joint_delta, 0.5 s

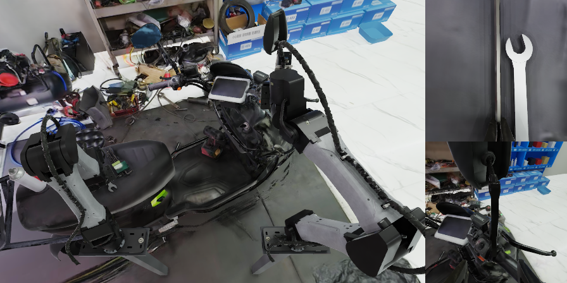R joints 26 64 67 -26 32 7, 351 -217 460, 93 -13 -33, -11 -99 10, 49. L joints 21 112 25 23 -16 -12, 260 437 26, 31 40 -86, 62 -77 -14, 5. Camera -166 -31 950, 55 0 -83, -1 -100 -1

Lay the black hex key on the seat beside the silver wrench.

R500500500500500500501 L497492484501498497498
